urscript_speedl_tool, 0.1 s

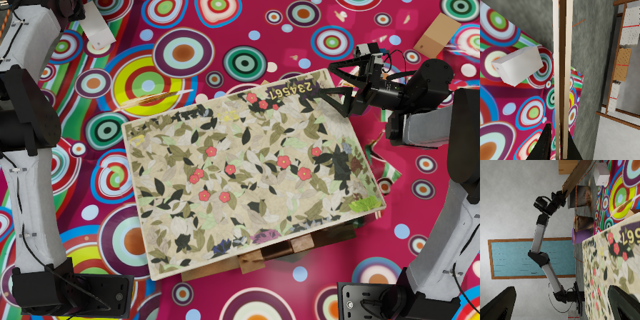R 174 615 378, -96 1 27, 0 100 -2, 92. L -437 653 655, -31 60 74, -11 -80 59, 12. Camera 938, -1 95 32, 100 2 0

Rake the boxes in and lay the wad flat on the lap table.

speedl(in_tool([0.000, 0.000, 0.000, 0.00, 0.00, 0.00]), a=5) # right
rq_move(0) # right
speedl(in_tool([0.001, -0.031, -0.048, 0.10, 0.02, 0.00]), a=5) # left
rq_move(255) # left
